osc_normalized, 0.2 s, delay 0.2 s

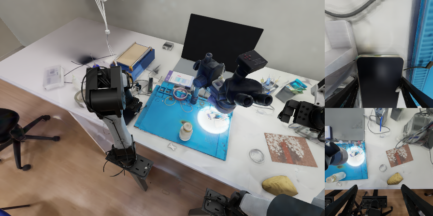R 272 -275 314, 45 0 -89, -2 -100 -1, 95. L 256 374 17, 14 -1 -99, -3 -100 0, 84. Camera -127 16 719, 53 23 -81, 42 -91 1

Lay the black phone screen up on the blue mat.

[0.000, 0.000, 0.000, 0.000, 0.000, 0.000, -1.00, -0.001, 0.001, 0.036, 0.002, -0.009, -0.001, 0.07]
